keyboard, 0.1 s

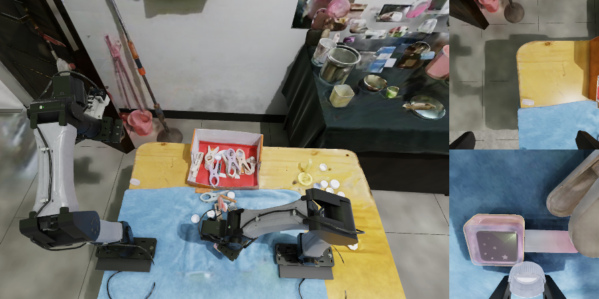R 55 900 186, 2 100 0, 61 -1 79, 30. L -349 611 461, 3 89 45, 100 -1 -6, 92. Camera 923, 2 83 55, 100 -3 0

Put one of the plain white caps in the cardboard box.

R> a1 r16 x6
